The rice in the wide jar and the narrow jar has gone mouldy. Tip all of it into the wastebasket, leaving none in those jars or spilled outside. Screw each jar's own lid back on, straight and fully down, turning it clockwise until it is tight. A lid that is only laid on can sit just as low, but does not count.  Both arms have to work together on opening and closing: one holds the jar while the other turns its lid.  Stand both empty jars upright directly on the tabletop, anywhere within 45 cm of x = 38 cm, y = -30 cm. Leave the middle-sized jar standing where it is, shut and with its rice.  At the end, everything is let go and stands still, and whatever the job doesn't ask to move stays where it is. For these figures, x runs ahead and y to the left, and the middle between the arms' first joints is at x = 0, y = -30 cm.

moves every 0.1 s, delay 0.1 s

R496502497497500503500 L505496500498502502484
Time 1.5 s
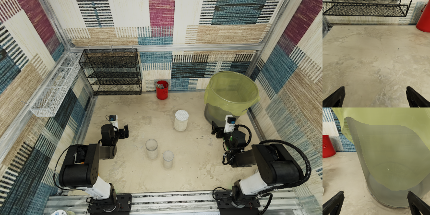C551 R585688380493516598600504507095 L436701383500546589600499500094

R492505494494500507500 L509492499496505503484
R484508490490499512500 L517483498494509506491
R479510486487499517500 L523470500494512508500
R477515483483500519500 L529465498493514509500
R478518482480501521500 L530469493490515510500
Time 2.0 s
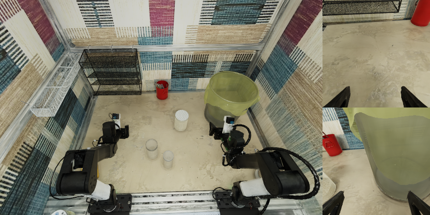C551 R580688377488522597599515509095 L441697382504551586600503493078

R478519482479501521500 L529478485487515510500
R477518483479501521500 L528482481486515511500
R476515484479501521500 L528483478486515511500
R475512484479501522500 L528480478486515510500
R474508485479501522500 L527479477487514510500
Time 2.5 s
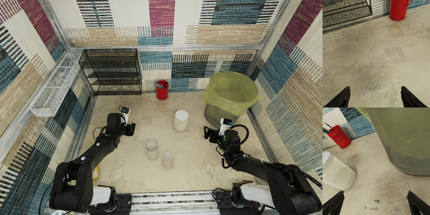C551 R571693371479540589592539504095 L454688378515563577595512472078

R473505485480500522500 L526478476487514510500
R471502486479499522500 L525480473488514511500
R470499486479498522500 L524480472488514511500
R469495487480498522500 L523481471488514511500
R469492487480498522500 L522481472488514511500
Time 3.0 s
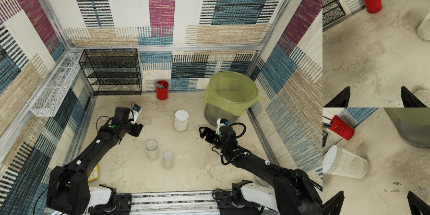C551 R561693367467553578580560493095 L467680370521575563586515452078

R469490487480498521500 L521484472488514511500
R469488489479498521500 L521490472487514511500
R468486490479497521500 L520495472487514512500
R468487491478497520500 L520496472487514512500
R469486491477497520500 L520495472488514512500
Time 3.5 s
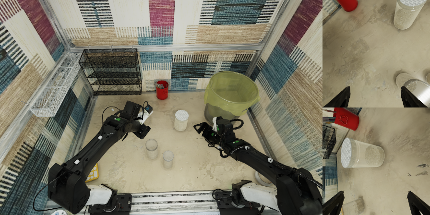C551 R551688365452558565563575479095 L478674361524584548573517434078

R469484491477496520500 L520495473488514512500
R470480492477496520500 L520497473488514512500
R471478493477496520500 L519499473488514512500
R473475495477496520500 L519501472489514512500
R475474496476496520500 L518502471489514512500
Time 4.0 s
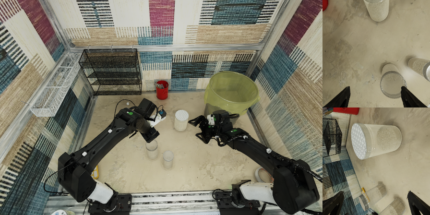C551 R541680365436559549545581462095 L490673352522592532557514419078

R477472498476496520500 L519503471489514512500
R479470499476496519500 L519504471489514512500
R482467500476496519500 L518507471489514512500
R484464501476495519500 L517509470490514513500
R488463501477495519500 L515510470490513512500
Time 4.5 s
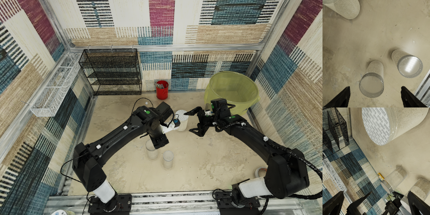C551 R533668368422553533529578444095 L500675341515598516539509408078

R490466500478495518500 L513509472491512511500
R493472498481495515500 L509507477492510510500
R495477497483495512500 L506505481494508508500
R497480497486496510500 L503503484495506507500
R498482497488497509500 L501502485495505506500
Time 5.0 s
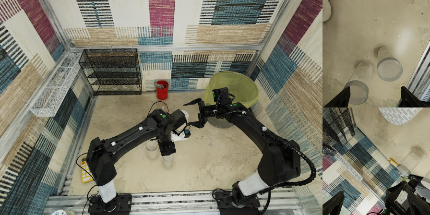C551 R530656372412543521518570431095 L507680333506600506525504403078

R499485497490497508500 L501501488496504505500
R499487498491497507500 L501501489496504505500
R499488500492497506500 L501502490497504504500
R499489500493498505500 L501501490497504504500
R499488499493498505500 L501501490496504504500
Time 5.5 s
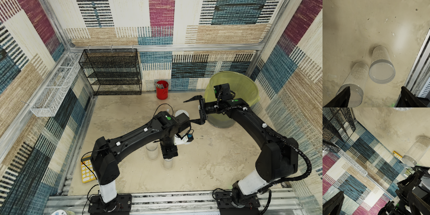C551 R530652372409539516515565426095 L509681330503600503521502402078

R500490499494498505500 L500501491496503504500
R500493499495498504500 L499500493497502504500
R500496499496498503500 L497499494497502503500
R499498498496499502500 L497497495498502502500
R499497498497499502500 L497497495498501502500
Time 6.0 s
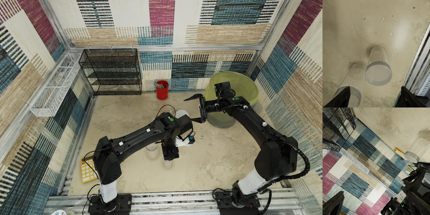C551 R530650372408536514513563423095 L510682328501600502518501402078

R500497499497499502500 L497497495498501502500
R500497499 L498498496
R500498500 L498499497
L499501498
hold
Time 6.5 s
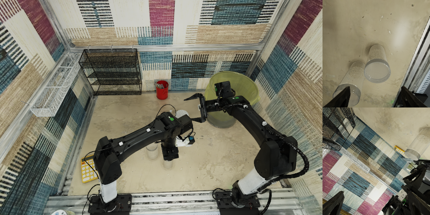C551 R530649372407535512513561422095 L509681327499600500518501402078

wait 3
L502509500
L503517499
L503523499500501500500
L502519499
L503515501
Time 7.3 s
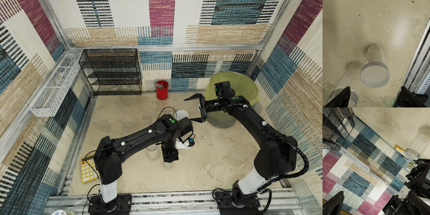C551 R530649372407535512513561422095 L509685326498600499517499401078

L503514502
L502515501
L501515501
L501514501
L501514501
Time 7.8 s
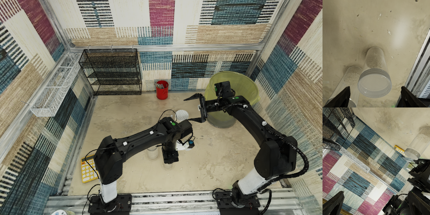C551 R530649372407535512513561422095 L509689326498600499517500401078

L501514501
L501510501
L500508500
L500506500
L499506500
